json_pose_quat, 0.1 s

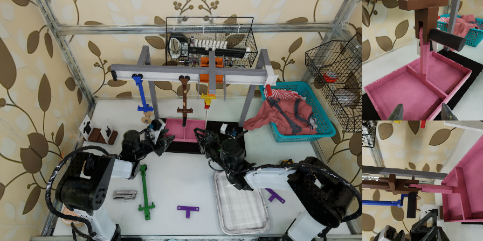R 369 -3 194, 82 56 -10, -1 -16 -99, 33. L 399 113 148, 64 -74 -19, -75 -66 1, 39. Camera -115 49 881, 62 2 -78, 0 -100 -2
{"right": {"position": [0.369, -0.003, 0.194], "rotation": [0.573, -0.677, 0.302, -0.350], "gripper": 0.033}, "left": {"position": [0.399, 0.113, 0.148], "rotation": [0.269, 0.705, -0.316, 0.575], "gripper": 0.039}}

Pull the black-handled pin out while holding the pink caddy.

{"right": {"position": [0.364, 0.005, 0.199], "rotation": [0.641, -0.641, 0.299, -0.299], "gripper": 0.032}, "left": {"position": [0.403, 0.111, 0.156], "rotation": [0.268, 0.694, -0.321, 0.586], "gripper": 0.038}}
